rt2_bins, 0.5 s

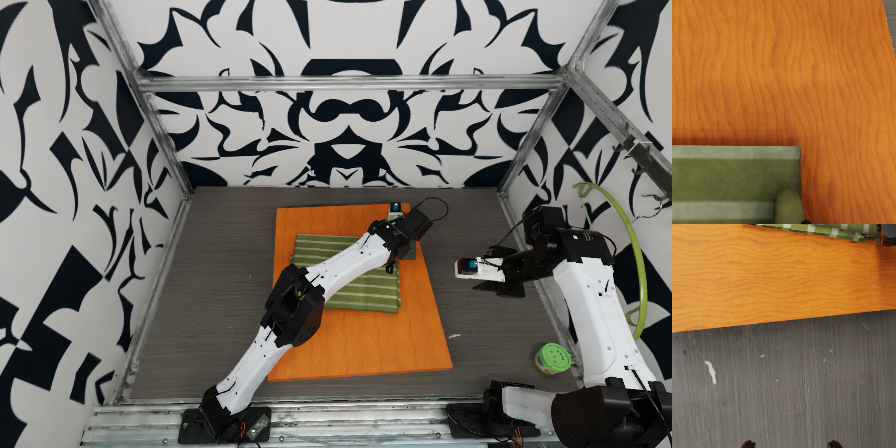R 242 -264 228, 27 36 -89, 96 -5 27, 33. L 410 -116 118, 56 -16 -81, -10 -99 13, 11. Camera -125 68 897, 62 -2 -78, -2 -100 1

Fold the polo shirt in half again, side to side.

0 128 128 128 128 128 128 162 128 138 164 116 131 127 255
